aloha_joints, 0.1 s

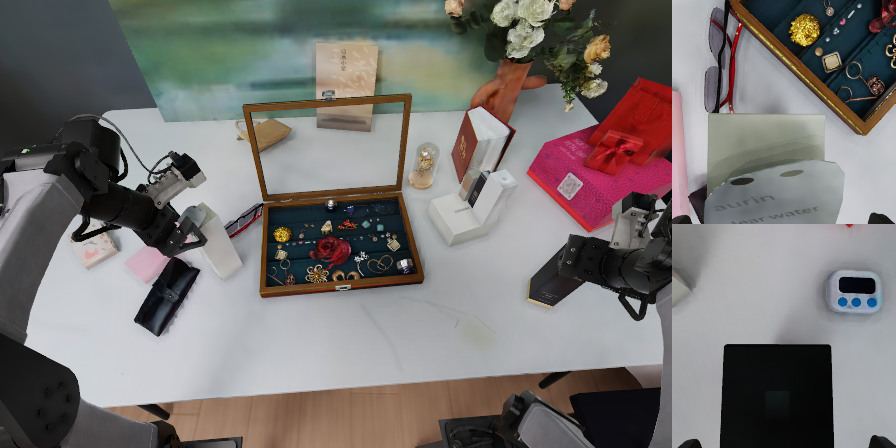R joints -39 62 57 -52 -6 -11, 230 -439 181, 49 -24 -84, -45 -89 0, 84. L joints 6 94 90 -70 24 48, 356 255 197, 29 -36 -89, -72 -70 5, 85. Camera -13 0 696, 58 -3 -82, -7 -100 -2
[0.109, 1.640, 1.576, -1.220, 0.415, 0.839, 0.92, -0.689, 1.085, 1.002, -0.908, -0.108, -0.186, 0.91]

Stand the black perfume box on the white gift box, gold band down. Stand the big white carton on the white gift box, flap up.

[0.087, 1.635, 1.534, -1.123, 0.399, 0.801, 0.94, -0.666, 1.126, 0.982, -0.838, -0.095, -0.153, 0.92]
